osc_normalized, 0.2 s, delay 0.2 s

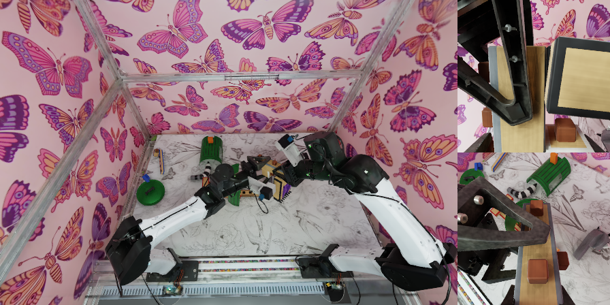R 246 -98 350, 49 53 -70, 66 -75 -11, 31. L 271 -68 325, 44 -90 2, -30 -16 -94, 74. Camera -105 73 888, 62 0 -78, -2 -100 -1

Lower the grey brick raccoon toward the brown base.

[0.000, 0.000, 0.000, 0.000, 0.000, 0.000, 1.00, 0.000, 0.000, 0.000, 0.000, 0.000, 0.000, -0.97]
